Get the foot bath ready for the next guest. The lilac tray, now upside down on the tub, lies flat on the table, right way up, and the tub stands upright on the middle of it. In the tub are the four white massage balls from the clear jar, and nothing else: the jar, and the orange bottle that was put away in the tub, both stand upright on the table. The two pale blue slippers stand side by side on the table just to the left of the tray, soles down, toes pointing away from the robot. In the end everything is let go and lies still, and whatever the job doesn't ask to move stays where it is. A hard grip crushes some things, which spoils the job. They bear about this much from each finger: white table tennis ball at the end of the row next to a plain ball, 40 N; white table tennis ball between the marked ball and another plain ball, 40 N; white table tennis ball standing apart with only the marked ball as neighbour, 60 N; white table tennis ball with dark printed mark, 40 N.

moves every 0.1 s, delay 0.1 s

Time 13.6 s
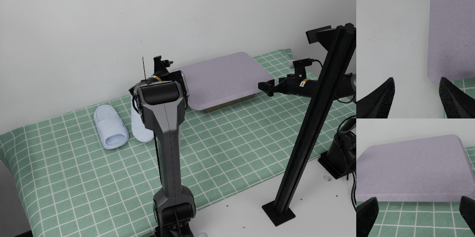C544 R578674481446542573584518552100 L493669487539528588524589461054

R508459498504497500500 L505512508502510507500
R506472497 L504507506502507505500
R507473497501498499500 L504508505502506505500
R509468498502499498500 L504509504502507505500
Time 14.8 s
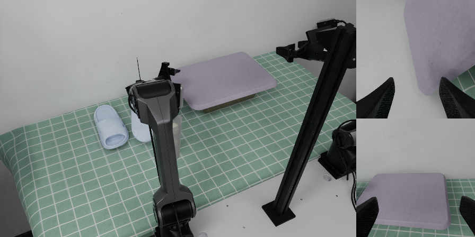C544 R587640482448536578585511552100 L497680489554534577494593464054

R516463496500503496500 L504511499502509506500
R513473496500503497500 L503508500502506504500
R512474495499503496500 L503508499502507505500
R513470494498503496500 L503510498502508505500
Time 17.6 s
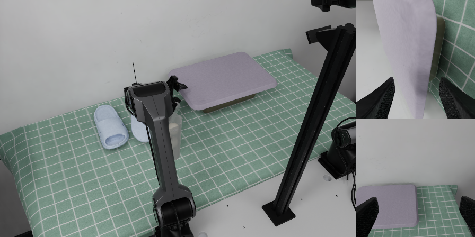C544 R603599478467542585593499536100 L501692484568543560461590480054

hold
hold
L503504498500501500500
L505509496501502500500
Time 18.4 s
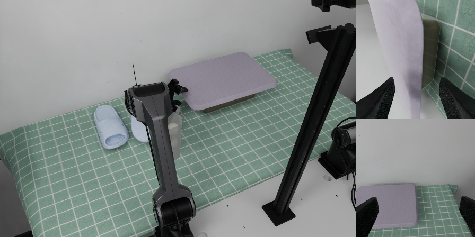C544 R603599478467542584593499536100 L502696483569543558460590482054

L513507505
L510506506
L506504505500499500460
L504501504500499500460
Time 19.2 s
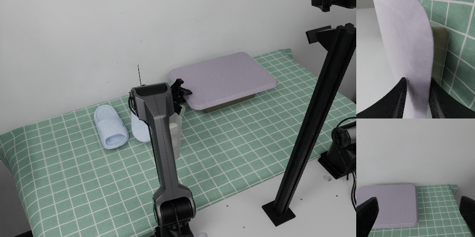C544 R603599478467542584593499536100 L507696485572539558463592484025

L499495501500498500490
L500479501501498497490
L501466501502499494490
L502454502504499492490
L505445502505500490490
L508438503507501489478
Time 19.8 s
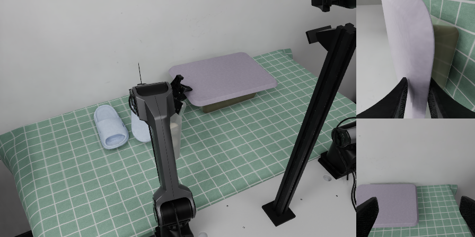C544 R603599478467542584593499536100 L507689485572536559468593482021

L511432504508502488480
L514430503509502488482
L519428504509502487484
L522427504509502486486
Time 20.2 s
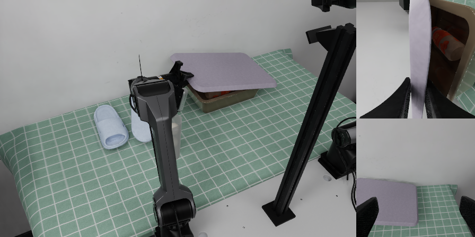C544 R603599478467542584593499536100 L510673488574525562478597487014

L524423502508502486487
L525418499508503487488
L520414492507503490489
L514413486505503494491
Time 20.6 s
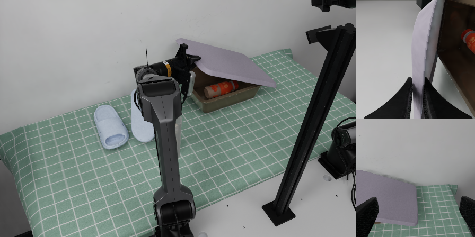C544 R603599478467542584593499536100 L517654490576514563489599491009

L507434487504502496492
L503457490504502498493
L502471492504502497493
L502474493504502497493
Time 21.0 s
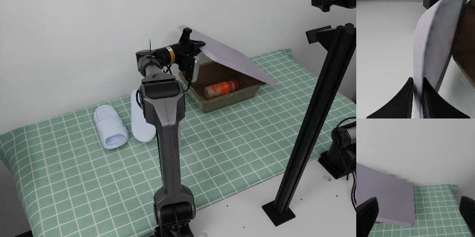C544 R603599478467542584593499536100 L518645489576514563489599491008

L502473493505502497493
L503472493505503496493
L503474493505503497493
L502479494504502497493
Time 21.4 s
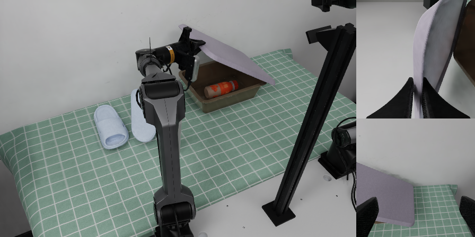C544 R603599478467542584593499536100 L518641488577512562489599493008

L502487496502501498493
L500495499
hold
hold
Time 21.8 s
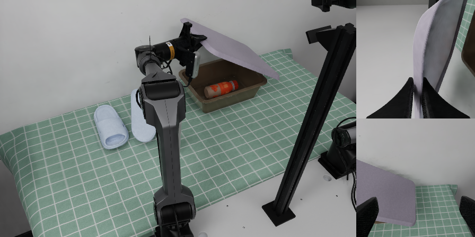C544 R603599478467542584593499536100 L519638487578510562491600495008

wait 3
L508502499495497496493
L516502497491495492493
L522503495487491489493
L527502494485490487493
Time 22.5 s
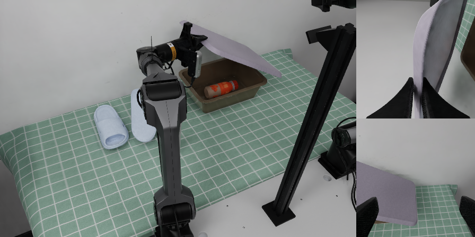C544 R603599478467542584593499536100 L521638487575509565498599488008

L525501493484489485493
L520501494484488485493
L515501495485488484493
L511501495486487484493
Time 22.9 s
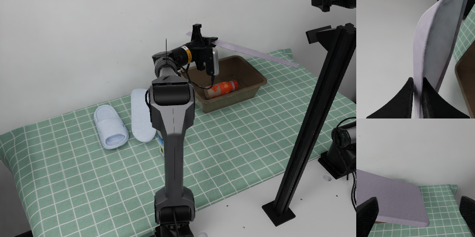C544 R603599478467542584593499536100 L529638485567509573517595473008

L508500496486487484493
L505499496487487484493
L503497496488487483493
L501497496488487483493
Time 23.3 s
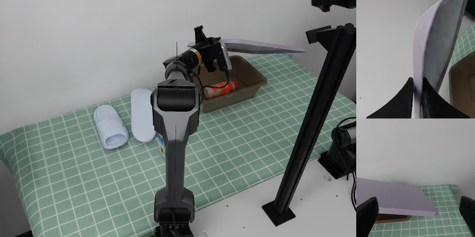C544 R603599478467542584593499536100 L530637484556508583539585465008

L500496496489488482493
L499496496489488482493
L499495496490489482493
L500495496490490481493
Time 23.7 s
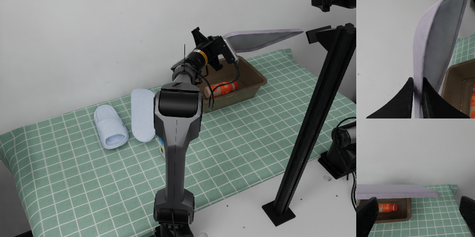C544 R603599478467542584593499536100 L529636484543509590560571464008

L500495495490491481493
L501495494490492481493
L503496494490492480493
L504496493491493480493
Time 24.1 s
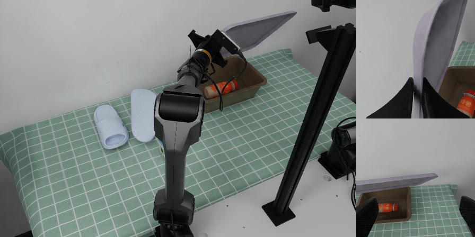C544 R603599478467542584593499536100 L527635484532512594579552466008

L506497492491494480493
L507496492491495480493
L509497491490496480493
L511497491490496480493
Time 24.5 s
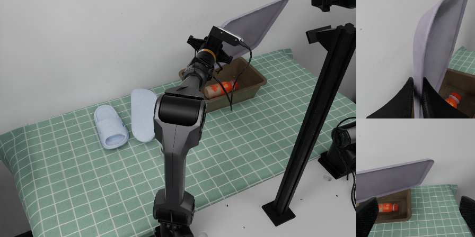C544 R603599478467542584593499536100 L527636482526518595591528470008

L513497490490497480493
L515495490491498480493
L517495490491498480493
L519496489491499480493
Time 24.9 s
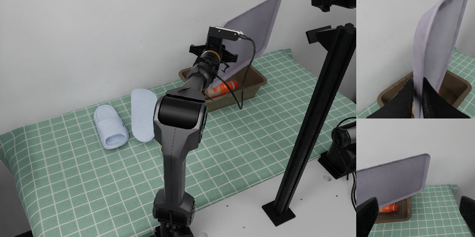C544 R603599478467542584593499536100 L529640479524528593597502474008

R496508505495502503500 L521498489490500481493
R493515510491504506500 L523499488490501481493
R489524516486507509500 L524501488489502482493
R488530519484508510500 L525503487488503482493
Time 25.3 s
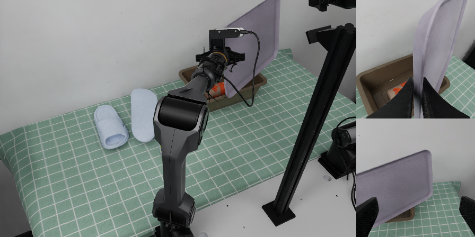C544 R601602481467547582594508534100 L535644475527537589595477481008

R487534522482510510500 L526505487487504483493
R485537523481511509500 L527507487487505485493
R484539522482512509496 L528511487487504486493
R484539522483512508500 L527515488487504488493
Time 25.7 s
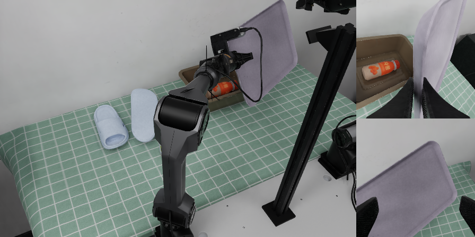C544 R596613489469559575595525519098 L544647470538546580587454485008

R489529515488509505500 L519513493491503493493
R487527515489509505500 L519517493489504494493
R485528516489510505500 L521519492488505494493
R487525514491509504500 L518516493490505495493
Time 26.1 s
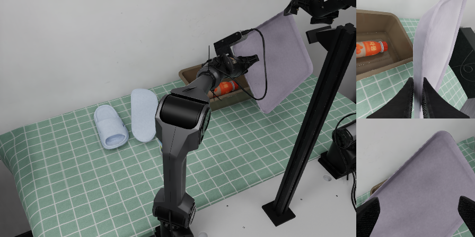C544 R591623494473569567594533504096 L550652466546552572581442491008

R485527515490509505493 L519520492489506495493
R483529515490510505493 L520524491488507495493
R484525513491509505500 L518521492490506496493
R482527513491510505500 L517525491488507496493
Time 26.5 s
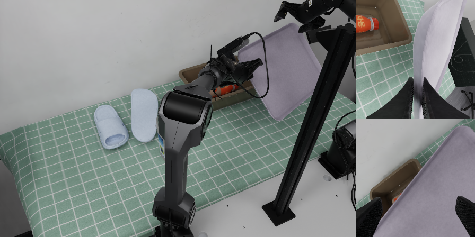C544 R585633499476576560592538489090 L556659463554558561574433496008

R480528513491511505500 L517528491487508496493
R482524511493510504500 L515525492489508496493
R480524511493511505494 L514529492488509496493
R478525512492512506494 L513531492487509495493
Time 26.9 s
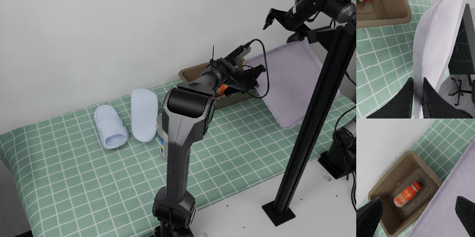C544 R579643502479582554588540474087 L561667461562561549569428502008

R481521510493510505500 L511528492488508496493
R479523509493511505500 L510528492489509496493
R476525509492512506500 L509527492490509495493
R479521507494511505500 L507523493492509495493
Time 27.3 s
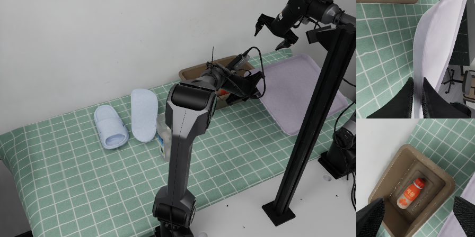C544 R572652505481586547581541458084 L563675460568562538564424509008

R478524507493511505500 L506522493492509495493
R475526506492512506500 L506522492493509495493
R478521505493511505500 L505518492494508496493
R476523504492512505500 L504512492497507498493
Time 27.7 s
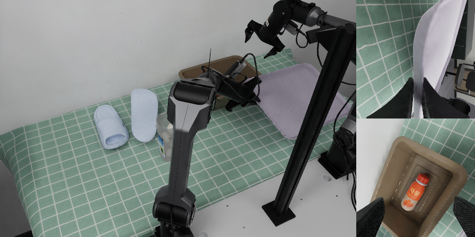C544 R566661508483590541573539443084 L564682459573561530560421513008

R474525504492513506500 L504506492498506499493
R479521502493511505500 L504503492499506499493
R477523502492512505500 L504503492499506500493
R474524504491513505500 L504503492499506500493
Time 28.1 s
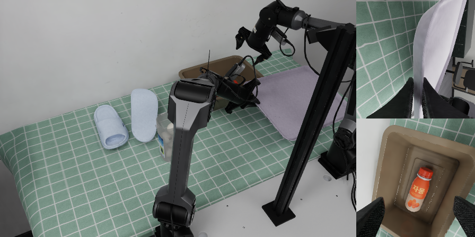C544 R559670509484592535562537431084 L564683460574560529559421514008

R478519502493511504500 L504503492499505500493
R479521500491511504500 L503504493500505500493
R480521499491511503500 L501503495500503501493
R481520500491511503500 L501503496
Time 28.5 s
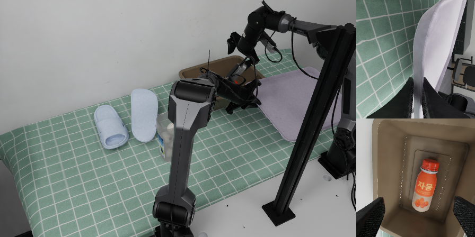C544 R551677512483594529550533420084 L565683458576560526559420512008

R487514498494508502500 L500502498
R490510497495507502500 L500501499
R490508497495506501500
R490508498495505501500
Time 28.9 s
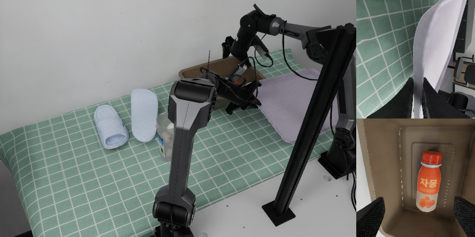C544 R546682513483595525542530414084 L565683458575561526560421511008

R491509497495504501500
R493507497496504501500
R494506496497504500500
R494505497497504500500
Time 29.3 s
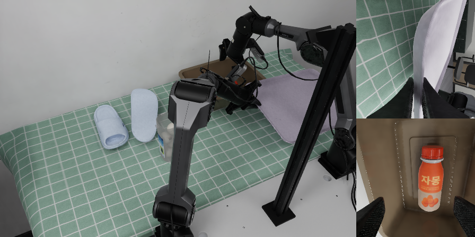C544 R544685513483596522538527412084 L564683458575561526560421512008

R494505497497504500500
R495504497497503500500
R497502496
R498500495
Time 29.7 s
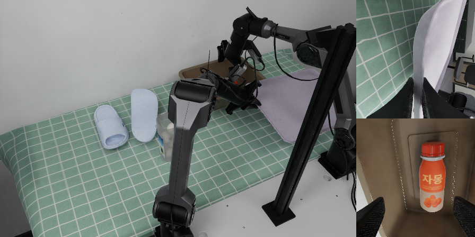C544 R542687514483596521534525410084 L564683458575561526560421512008

R499499495
R500499495
R500499496
R500499497
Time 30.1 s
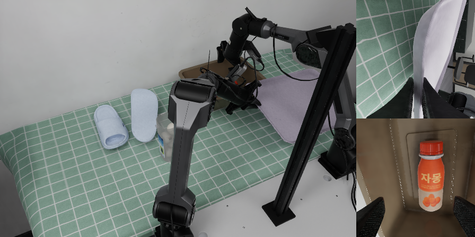C544 R542687513483597520535524409084 L564683458575561526560421512008

hold
hold
hold
hold
R501510499498499499488 L499515496495500497493
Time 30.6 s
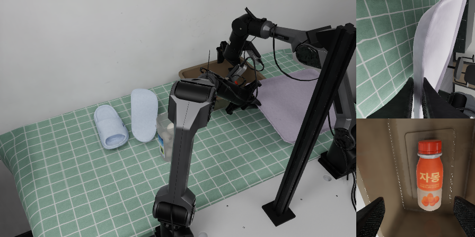C544 R542687512483597520535524409084 L564683458575561526560421512008

R501522499496499497488 L498530493491499494493
R501522499496499497494 L499527493491500495493
R501528498496498495500 L503530497490502492493
R501531497496497494500 L508531501490504490493
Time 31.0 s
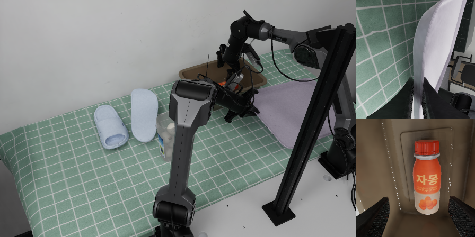C544 R542692512485598516535520409072 L564693456577560520557420520008

R502530497496497495500 L510528502491505488493
R502531499496498495500 L508530502494504493493
R501531501496498495500 L506532502497503497493
R500525502497499496500 L504523502
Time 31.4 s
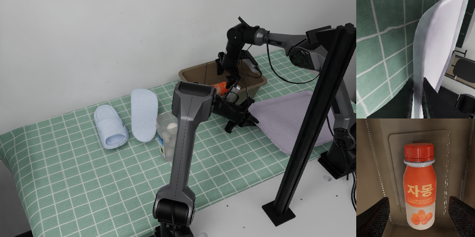C544 R542701511490599511537514408072 L566704456582556513551418527008

R499521503498499497500 L501525500496501506493
R499519503498499498500 L498529498493501513493
R499519503498499498500 L496527497493500512519
R499519503498499498500 L495528495494499511519
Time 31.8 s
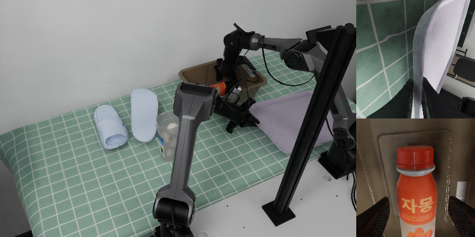C544 R542707511493599508537510408072 L567706458580559511555421528012

R499516502 L490526491495500507513
R499514502499499498500 L489514490498501504500
R498510502 L482509486498502502500
R498506502 L475506483
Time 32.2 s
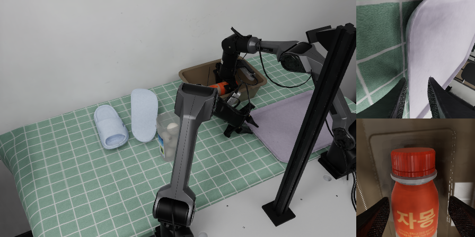C544 R542711511495600507538508408072 L564711456576564509558425532025

R500504501500499499490 L475491485
R500503501500499500490 L479477487
R501503501500499500495 L484469488
R500503501500499499460 L482467491501502504500
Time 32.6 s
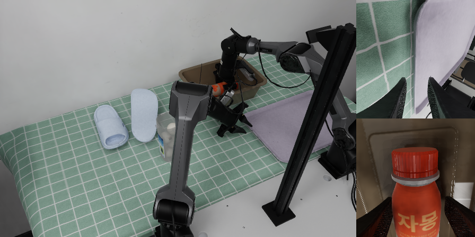C544 R542712511495600507538508408062 L558703453577563510558425530025

R500503501500499499460 L478469495501501507500
R500503500500499500460 L476473498501500508500
R501503501500499500460 L472477506502498510511
R501503501500499500460 L468481512503496512511
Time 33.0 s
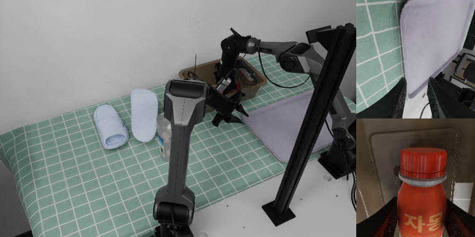C544 R542712512495600507538508408050 L551692453573567512562427530030

R501503500 L465483516504495513506
R500497499501500500490 L462488519503493513509
R500492499 L460491521502491512508
R501488499502500501490 L461493522502490511500
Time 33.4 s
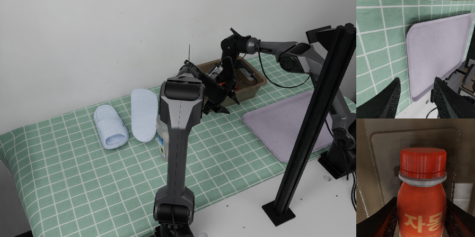C544 R542712512495600507539508408050 L541685460563575521568434532043

R501480500503501502490 L460496523501490511507
R501473501504501503490 L460497525501490510507
R499467503505501505490 L460499526501490510500
R498461504506501506490 L461504528500492508500
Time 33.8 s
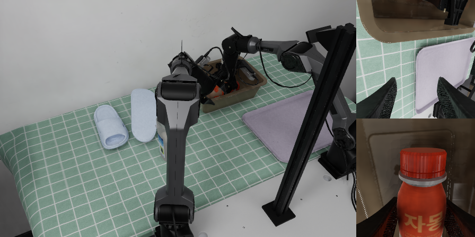C544 R543709511494600507539509408050 L529680468553579530570439538049

R498458504507500506490 L462509529499493507500
R498458503507500506490 L464512529499494506500
R498455503507500507490 L465515530499497505500
R498454503508500507490 L468517531500499504500
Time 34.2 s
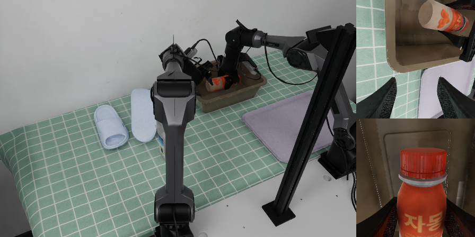C544 R542699511490599512539515409050 L518680478547581534570442542049

R498455502508500507490 L470518530
R499463502506500505490 L478517521
R499474503505501504490 L482517516500503502500
R499481503503501503490 L485518514501505501500
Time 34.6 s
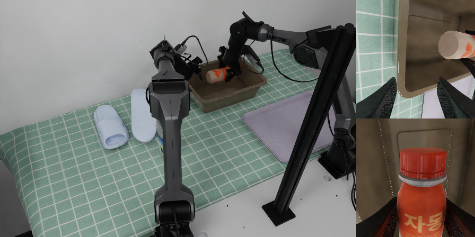C544 R542692511486598516538521410050 L511683486547581535570442542049

R499484503503501503490 L485518514502505501500
R499484502503501502490 L487517513501504501500
R499484502503500502490 L490515511501503500500
R499484502503501502490 L492513509
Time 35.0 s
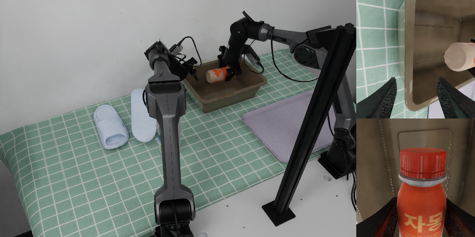C544 R542691511485598516538521410050 L508686491548581535572441538049

R499486503503501502490 L492512507501503500500
R499490503 L492512507
R499494502 L492512507
R500497501 L493512507500502500500
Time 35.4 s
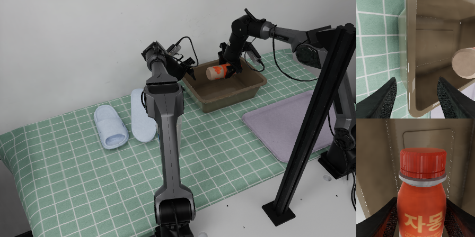C544 R542688512484597519537524410050 L506687493549580535572440535049

L495511504
L496510502
L496509501
L497509501
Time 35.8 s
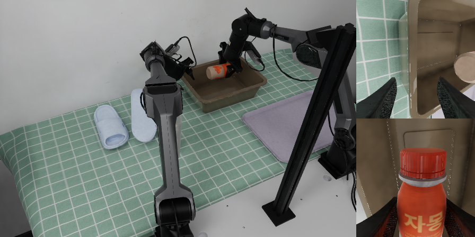C544 R542688512484597519537524410050 L506688494550579535572440535049

L497510501
L497510501
L497508500
L498505500
